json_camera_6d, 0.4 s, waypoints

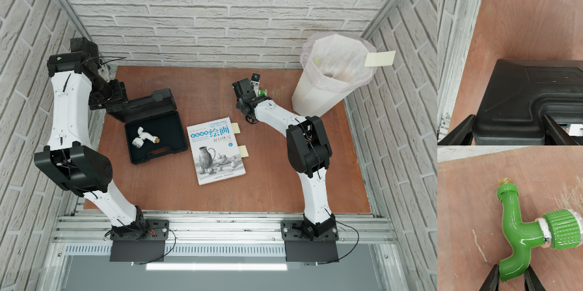R 142 -202 948, 19 -33 92, 96 24 -11, 23. L -358 -149 731, -9 15 98, 95 -27 13, 73. Camera 844, 2 -38 -92
{"right": {"position": [0.142, -0.202, 0.948], "rotation": [0.185, -0.912, -0.365, 0.965, 0.240, -0.109], "gripper": 0.023}, "left": {"position": [-0.358, -0.149, 0.731], "rotation": [-0.291, -0.949, 0.122, 0.953, -0.275, 0.130], "gripper": 0.073}}

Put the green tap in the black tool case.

{"right": {"position": [0.142, -0.208, 0.937], "rotation": [0.200, -0.900, -0.387, 0.960, 0.259, -0.106], "gripper": 0.000}, "left": {"position": [-0.358, -0.149, 0.731], "rotation": [-0.279, -0.952, 0.124, 0.956, -0.263, 0.130], "gripper": 0.070}}
